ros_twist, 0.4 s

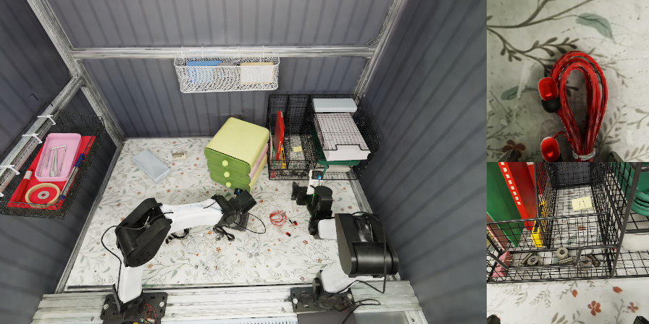R 389 -312 89, 93 1 -37, -3 -99 -10, 90. L 278 -23 14, 33 -9 -94, -26 -97 0, 58. Camera -115 -48 877, 63 -2 -78, -3 -100 0

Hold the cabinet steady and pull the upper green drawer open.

right_twist: {linear: {x: 0.000, y: 0.000, z: 0.000}, angular: {x: 0.00, y: 0.00, z: 0.00}}
right_gripper: {position: 0.090}
left_twist: {linear: {x: 0.001, y: 0.000, z: -0.013}, angular: {x: 0.01, y: 0.00, z: -0.02}}
left_gripper: {position: 0.043}
